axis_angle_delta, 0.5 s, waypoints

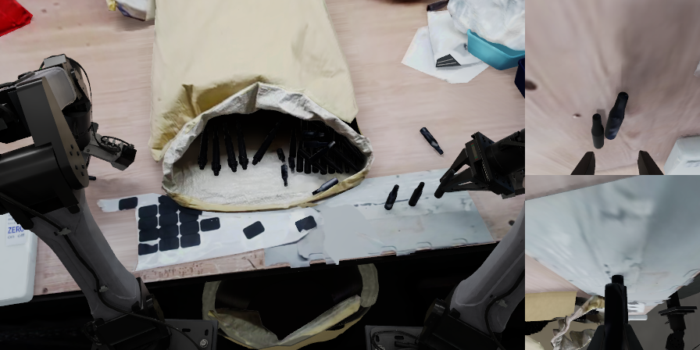R 280 -289 70, -1 62 -79, -100 -1 1, 14. L 332 447 55, -2 40 -92, -100 -2 1, 36. Camera -119 -2 717, 54 8 -84, 4 -100 -6

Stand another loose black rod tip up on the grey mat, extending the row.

right position: 0.1 -0.1 -2.0; rotation: -0.47 -0.81 0.36 0.3; gripper: 0.0
left position: -0.1 -0.7 -2.8; rotation: 0.34 -0.36 0.87 0.4; gripper: 3.6
